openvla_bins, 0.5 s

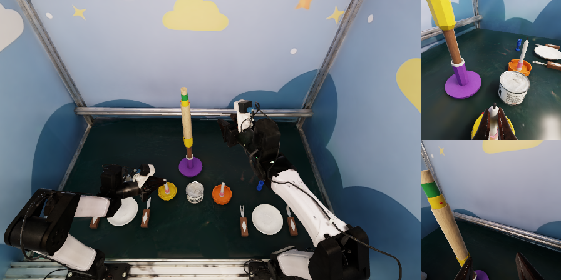R 56 -68 742, -54 -59 60, 84 -34 42, 49. L -187 163 862, 88 -13 46, 41 70 -58, 12. Camera 885, 2 -64 -77

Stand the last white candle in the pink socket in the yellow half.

128 128 128 128 128 128 128 127 128 128 127 128 128 94
